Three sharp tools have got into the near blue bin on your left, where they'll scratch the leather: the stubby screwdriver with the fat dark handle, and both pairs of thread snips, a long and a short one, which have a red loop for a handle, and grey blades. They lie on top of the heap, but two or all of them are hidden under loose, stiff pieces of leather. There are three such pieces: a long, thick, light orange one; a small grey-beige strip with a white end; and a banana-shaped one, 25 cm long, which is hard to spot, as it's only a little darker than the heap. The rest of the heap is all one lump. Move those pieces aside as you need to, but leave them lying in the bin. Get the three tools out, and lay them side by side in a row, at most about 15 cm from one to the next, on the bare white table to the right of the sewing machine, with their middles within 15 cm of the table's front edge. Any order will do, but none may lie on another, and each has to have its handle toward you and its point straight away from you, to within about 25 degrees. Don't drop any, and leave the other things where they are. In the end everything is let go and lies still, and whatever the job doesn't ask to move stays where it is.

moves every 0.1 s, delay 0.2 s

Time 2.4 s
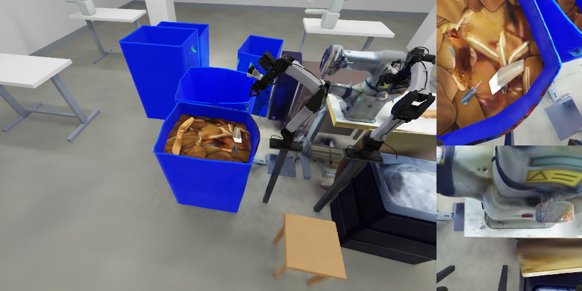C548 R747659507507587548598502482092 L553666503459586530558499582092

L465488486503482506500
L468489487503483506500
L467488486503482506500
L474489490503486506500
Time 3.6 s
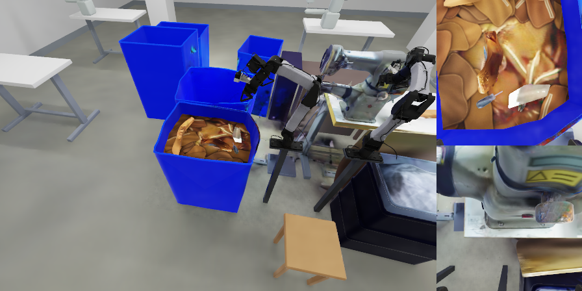C548 R747659507507587548598502482092 L535666494449585515527498596092

L484489494501492505500
L487489495501494505500
L490489496501495505500
L491489496501496505500
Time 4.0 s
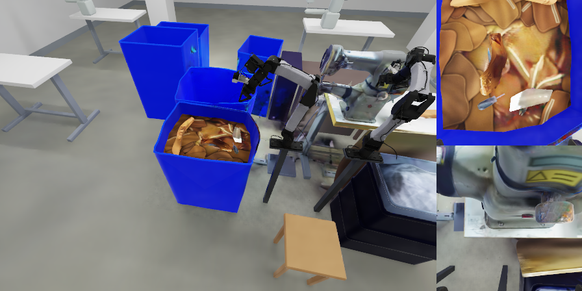C548 R747659507507587548598502482092 L533667493448585513522498597092

L492489497501496505500
L492489497501497505500
L493490497501497504500
L495494498501498503500
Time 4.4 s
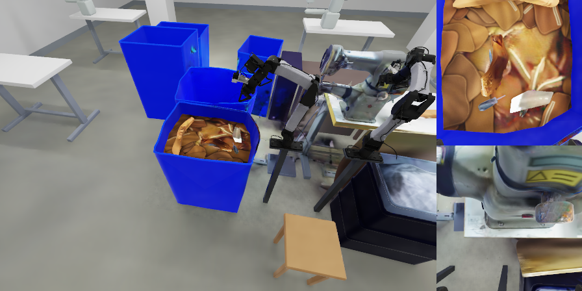C548 R747659507507587548598502482092 L531665493446583513520498598092

L497498499
hold
hold
hold
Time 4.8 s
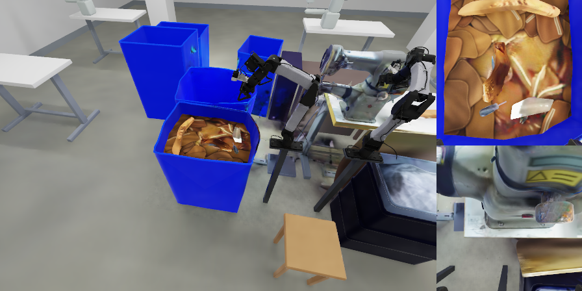C548 R747659507507587548598502482092 L530663492444582512519498598092

L501502500
L501502500
hold
hold
hold
hold
hold
L501502500
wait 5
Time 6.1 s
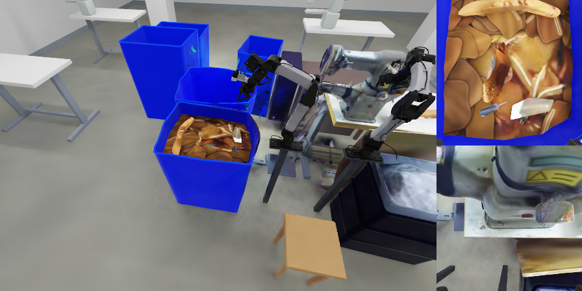C548 R747659507507587548598502482092 L530664492444582512519498598092

hold
L494513500499502496500
L487526499497504493500
L481538500496506490500
L485532504497507491500
L485531507498509492500
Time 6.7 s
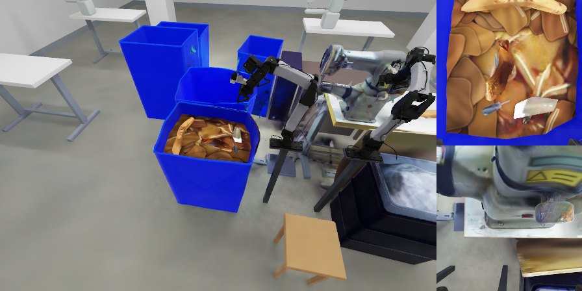C548 R747659507507587548598502482092 L527670490448585508517500599092

L485530507499510492500
L481537506498511490500
L486531506499510491500
L487532507499510491500
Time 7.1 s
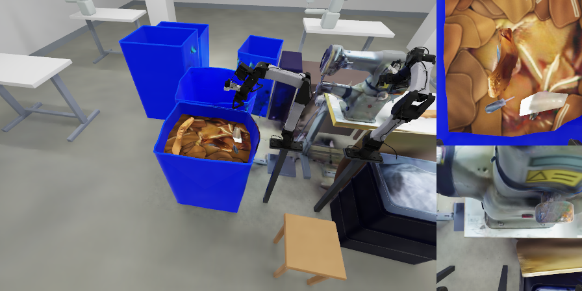C548 R747659507507587548598502482092 L522680490456590507521502598092

L487532506499511491500
L483539505499511489500
L487532505499509491500
L487530506500510491500
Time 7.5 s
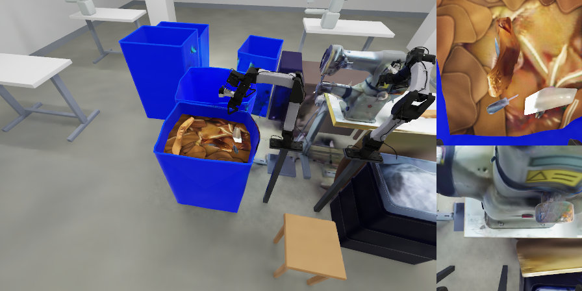C548 R747659507507587548598502482092 L517691489466594506527503596092

L486528507500510492500
L482534506500511490500
L486526506500509493500
L486525506500510493495
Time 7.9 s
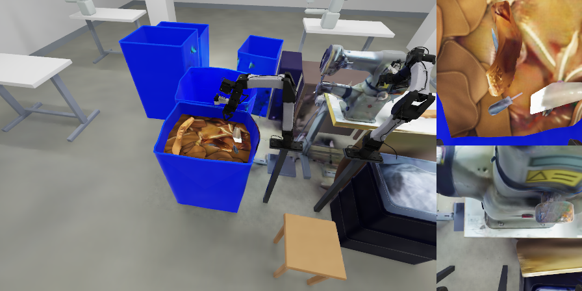C548 R747659507507587548598502482092 L512703489476597504532503595092

L486525506501510493495
L482533505500510491500
L488528504500509491500
L490529505500509491500
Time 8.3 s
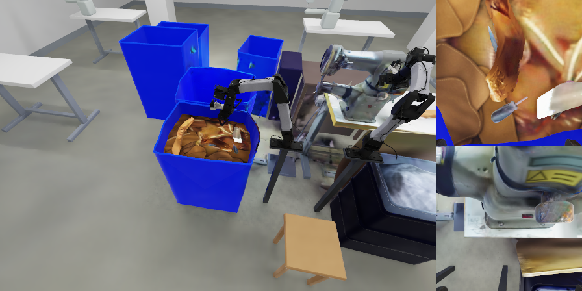C548 R747659507507587548598502482092 L507714488485599503538503592087

L490529505501509492500
L488535504500510490500
L493530503501508491500
L495532503501507492500
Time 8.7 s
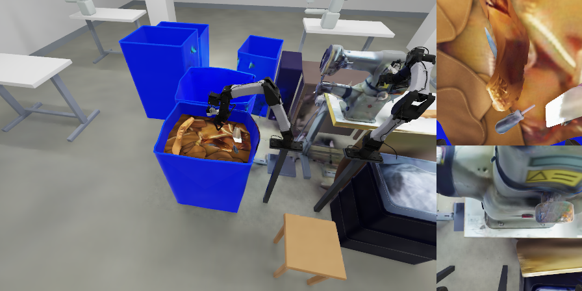C548 R747659507507587548598502482092 L503723488490600501543503590087

L497532504501507493500
L495537505501507493500
L496532505501506493500
L498528504502505494500
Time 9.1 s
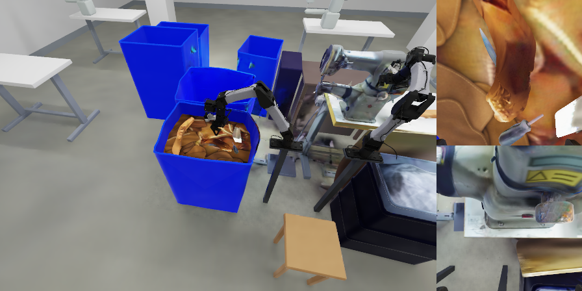C548 R747659507507587548598502482092 L501734487496600499547502588087

L498522504502505496500
L498520504502504497500
L500520505502504497500
L502519504502503496500
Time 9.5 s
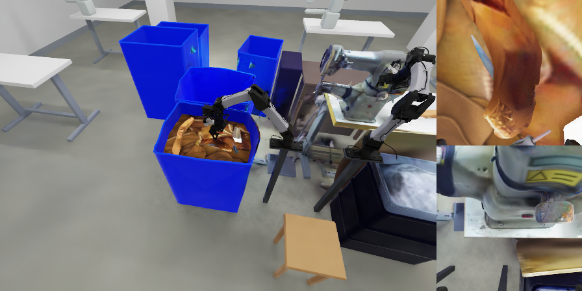C548 R747659507507587548598502482092 L499742487498600499549502587087

L504518504502503496500
L506518503502503495500
L508518503501503495500
L510519502501503494500
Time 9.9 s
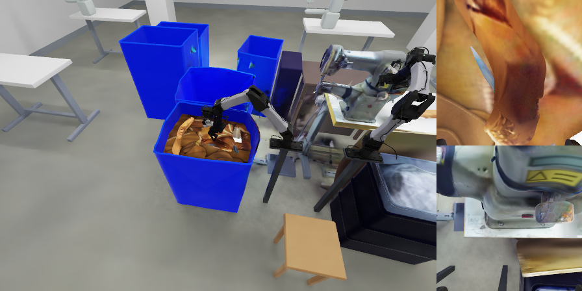C548 R747659507507587548598502482092 L497744488496600499549502587087

L511520501501503493500
L511518502501503493500
L512515501501503493500
L511512501501503494500
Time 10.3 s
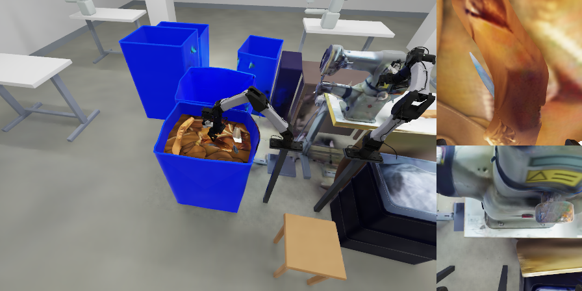C548 R747659507507587548598502482092 L496747488496600499549502587087

L511510502501503494500
L512510501501503493500
L512510501501503493500
L512509501501502494500
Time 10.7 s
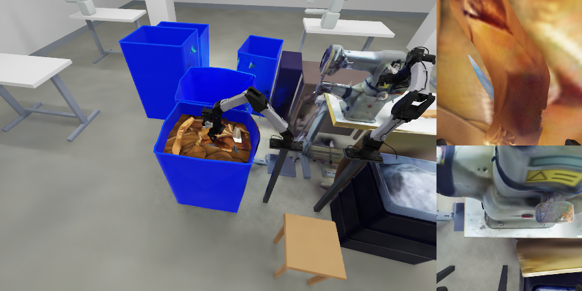C548 R747659507507587548598502482092 L496748488496600499550502587087

L510505501501502495500
L508501501501501496500
L507500500500500497500
L505500500
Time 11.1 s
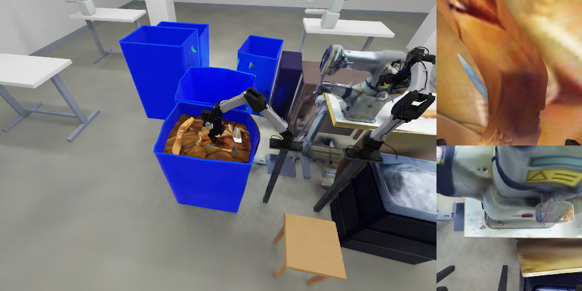C548 R747659507507587548598502482092 L498750488500600500552500586087

L502500500
hold
hold
hold
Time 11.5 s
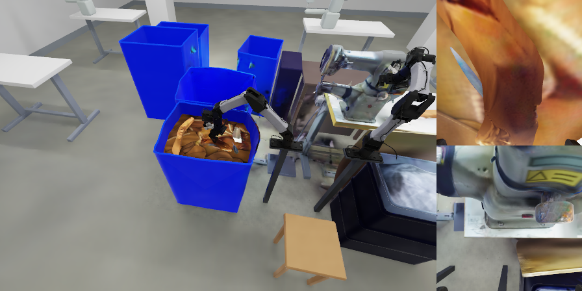C548 R747659507507587548598502482092 L499750488502600500552499586087

hold
L501503500
L503505501500501500500
L504507501
L503508501
L501508502501502502500
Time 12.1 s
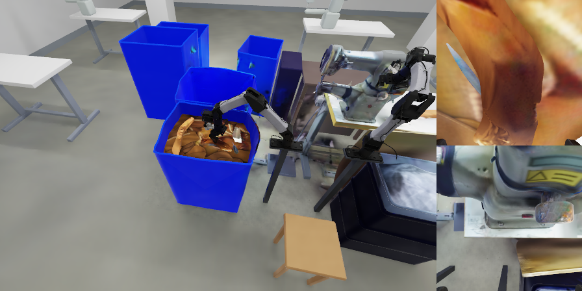C548 R747659507507587548598502482092 L501751488504600500552498586087

L499508504501502503500
L496507505501502504500
L494507505501503505500
L494507505502503505500
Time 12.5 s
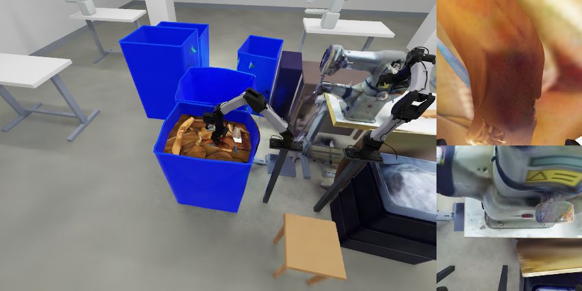C548 R747659507507587548598502482092 L504754487506600499552498586087

L494508504501502504500
L493508505501502504500
L492509505501502504500
L493510504501502504500
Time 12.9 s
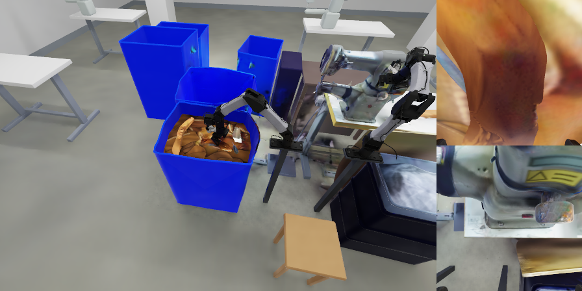C548 R747659507507587548598502482092 L504756487505600499552498585087

L494511504501502504500
L494511504501502504500
L493511504501502504500
L493511504501502503500
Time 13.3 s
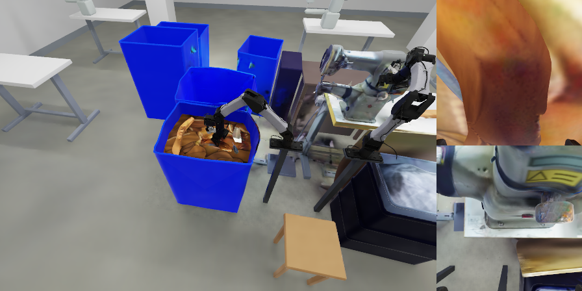C548 R747659507507587548598502482092 L504759487505600500552498585087

L494510505501502503500
L494510505501502503500
L493509505501502504500
L493509505501502504500
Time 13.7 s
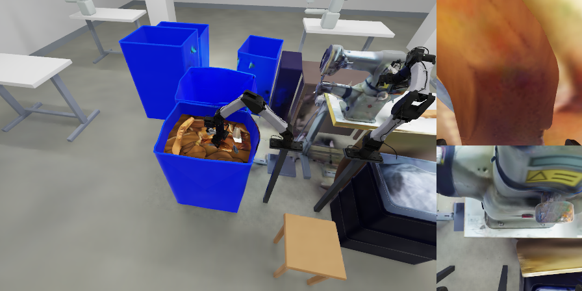C548 R747659507507587548598502482092 L504762487506600499552498585087

L494510504501502504500
L494512504501502504500
L495514504501502503500
L500500500500500500500
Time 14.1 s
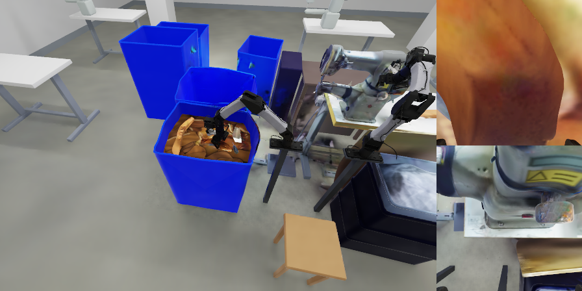C548 R747659507507587548598502482092 L504763487505600500552498585087

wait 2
L499500502
hold
L499499502
L499498501500500501495
L499499501500500501495
L499499501500500500490
L500499502501500500490
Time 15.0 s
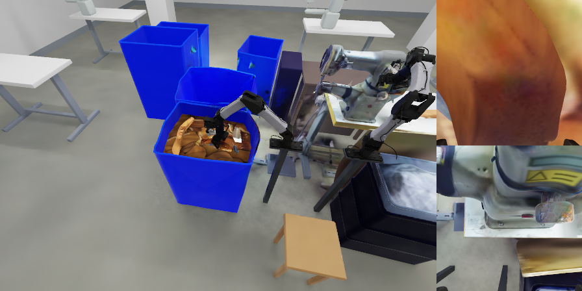C548 R747659507507587548598502482092 L503763487504600499552499585081

L500499502501500500490
L501499503501500500490
L501499503501500500490
L502499504502501499490
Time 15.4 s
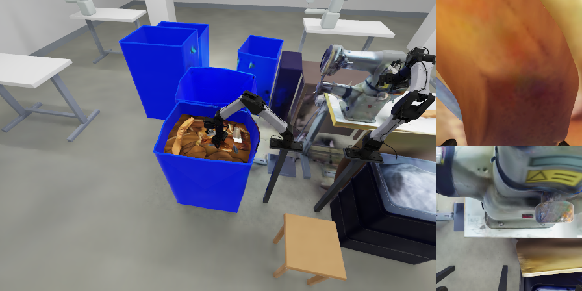C548 R747659507507587548598502482092 L503763486504600498551500586067

L502499505502501499490
L502499505502501499490
L502499505502501499490
L502499505502501499495
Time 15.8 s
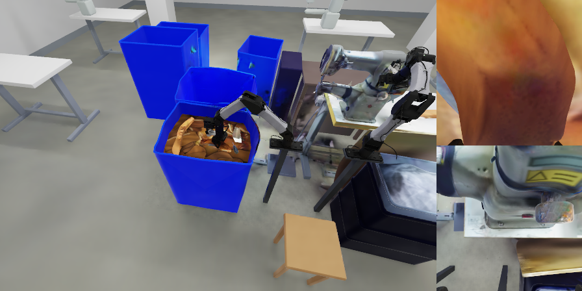C548 R747659507507587548598502482092 L503763485504600498551500586063

L502499505502501499495
L502492504502500499495
L502485504501500499505
L502473504
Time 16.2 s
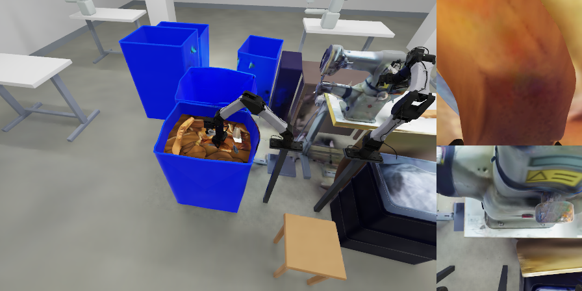C548 R747659507507587548598502482092 L503763486504600498551499586062

L501462503
L498463500
L492466496498500505500
L486470494498500507500
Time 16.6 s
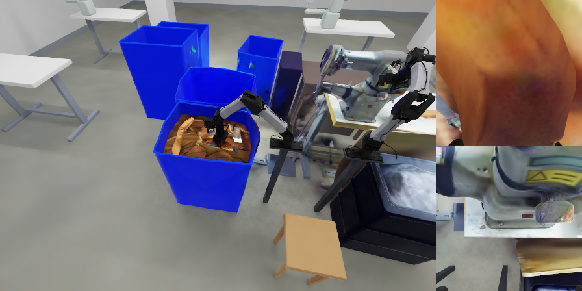C548 R747659507507587548598502482092 L507761488511599502552493585062

L484473494497500508500
L484475493497500508500
L483475493497500508500
L483477493497500508500
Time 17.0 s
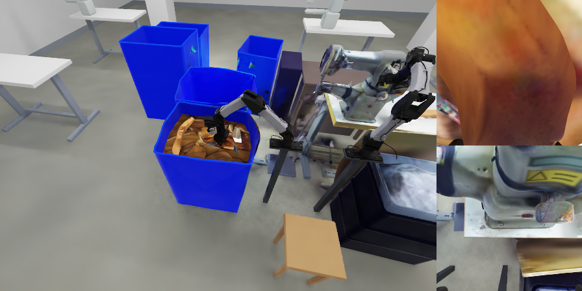C548 R747659507507587548598502482092 L507759489512599503551492585062

L486483493496500507500
L493493493496500504500
L498501494497500501500
L500504496
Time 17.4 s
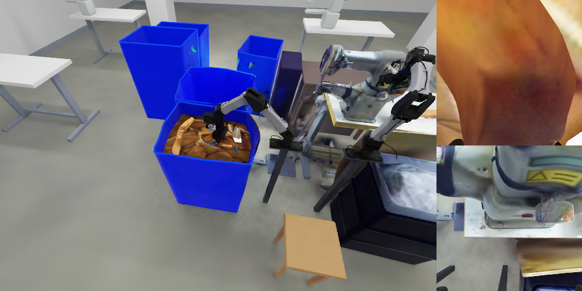C548 R747659507507587548598502482092 L503753488505600502552496585062

L501504498
L501504499
L501504500
L501504500
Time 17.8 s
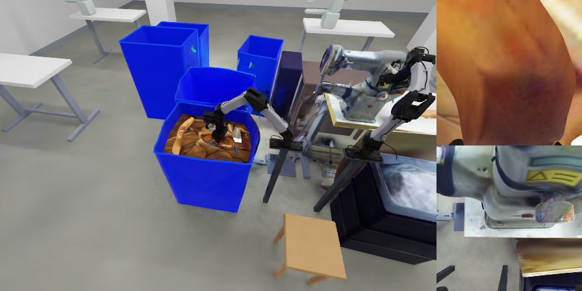C548 R747659507507587548598502482092 L503753488504600500552498585062

L501504500
L501504500
L501504500
L501504501
L501503500
L501504500
L501503500
L501503501
L501503500
L501503500
L498503486
L494503471
L494503470
L493503463
L492503462
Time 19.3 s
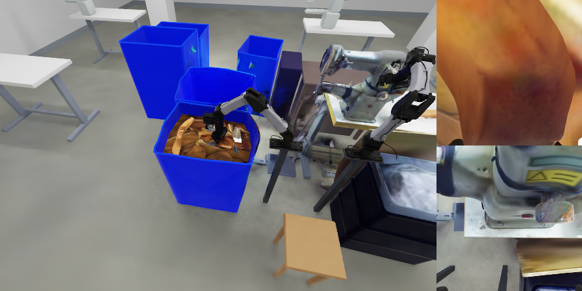C548 R747659507507587548598502482092 L502753482504600500552497585062

L494503471
L492503467
L490503464
L491502471
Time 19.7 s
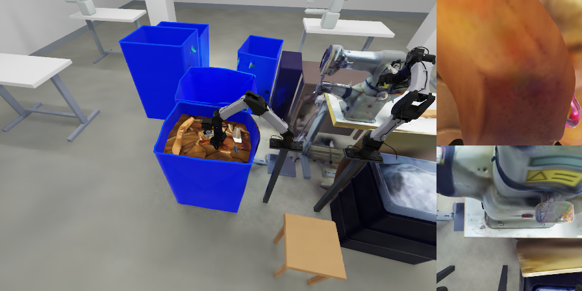C548 R747659507507587548598502482092 L500753472505600501551497586062

L494514473
L496526478
L497528486
L495523491
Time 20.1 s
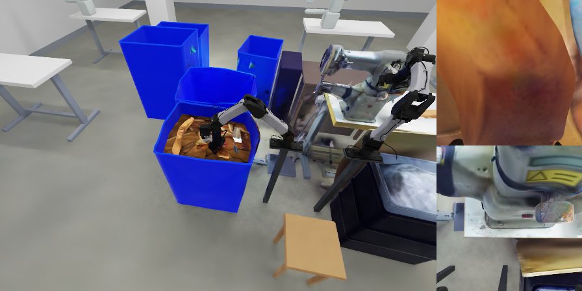C548 R747659507507587548598502482092 L498756463505600501552497586062

L493512495
L492507497499500503500
L494506498499500502516
L497506497499500501516
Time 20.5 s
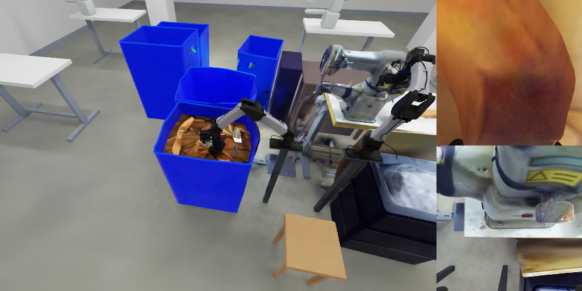C548 R747659507507587548598502482092 L498762461505600501552496585062

L498505497499500501510
L498505497
L499505497
L500505497
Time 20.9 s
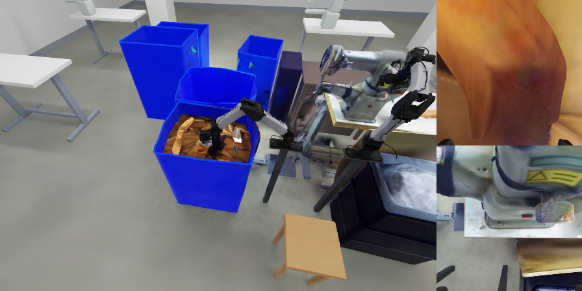C548 R747659507507587548598502482092 L497762461504600501553497585077

L500483498
L501461498
L509451504500506499500
L516442509500512500500
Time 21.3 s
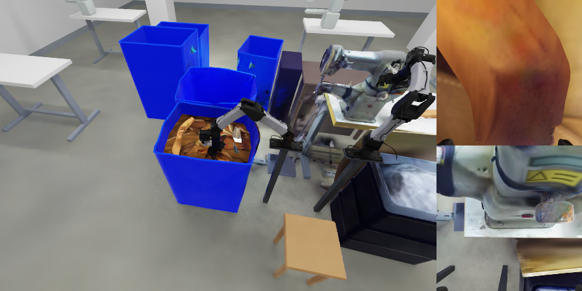C548 R747659507507587548598502482092 L497762461505600500553497585077

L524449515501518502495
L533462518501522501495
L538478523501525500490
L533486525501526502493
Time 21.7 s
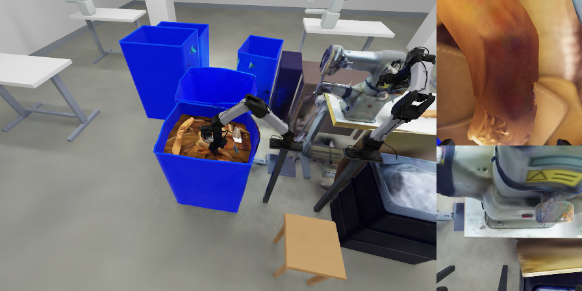C548 R747659507507587548598502482092 L506751463507600500565496576071

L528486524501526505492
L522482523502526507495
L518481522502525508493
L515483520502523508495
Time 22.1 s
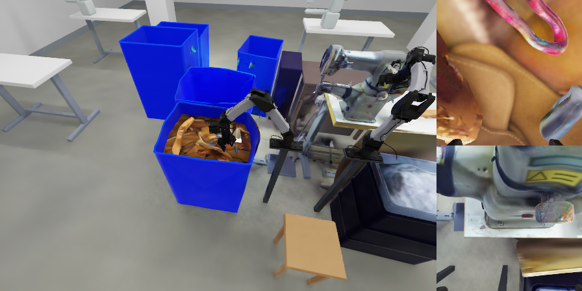C548 R747659507507587548598502482092 L518752469510599499580493560062

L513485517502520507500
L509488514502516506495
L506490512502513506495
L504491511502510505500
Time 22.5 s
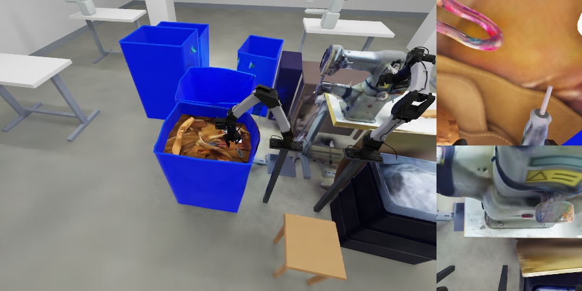C548 R747659507507587548598502482092 L524751473508600498590494542055

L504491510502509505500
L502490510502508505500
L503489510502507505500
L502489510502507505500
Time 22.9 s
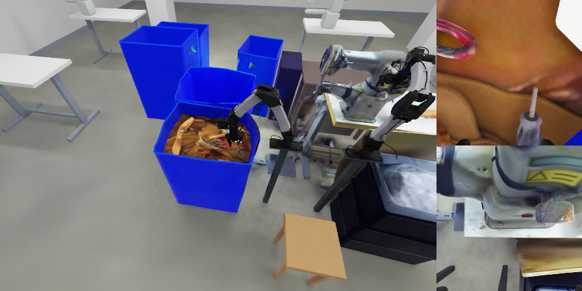C548 R747659507507587548598502482092 L527753475507600498594494534053

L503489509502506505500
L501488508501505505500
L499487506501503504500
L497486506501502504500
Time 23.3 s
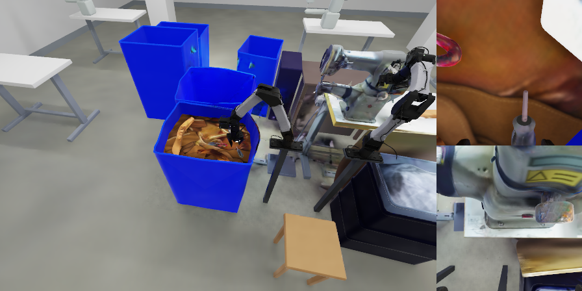C548 R747659507507587548598502482092 L529754476506600498595494529053

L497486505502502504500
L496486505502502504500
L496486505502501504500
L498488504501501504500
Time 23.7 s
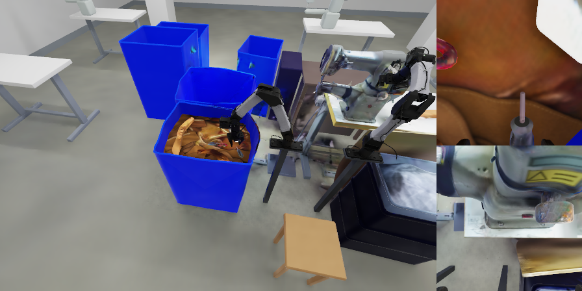C548 R747659507507587548598502482092 L529753476506600498596495528053

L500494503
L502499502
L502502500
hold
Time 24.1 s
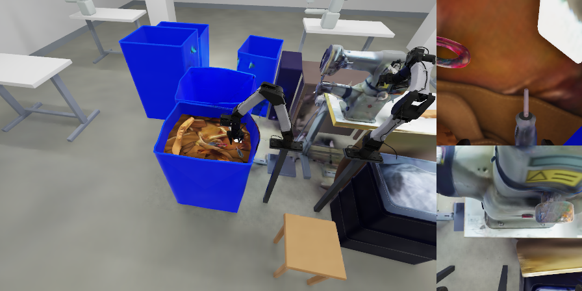C548 R747659507507587548598502482092 L528750477502600499596499527053

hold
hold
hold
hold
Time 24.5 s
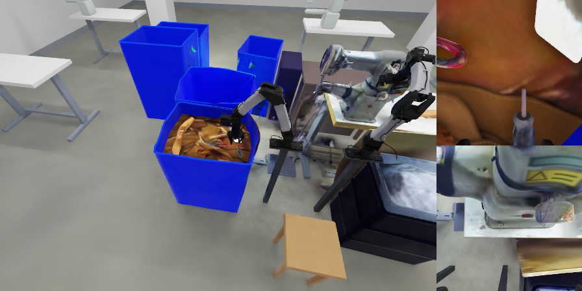C548 R747659507507587548598502482092 L528750477502600499596499527053

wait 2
L502502498
L504504497500499499500
L505505496
L504505495
L504505494501498499500
L503505494
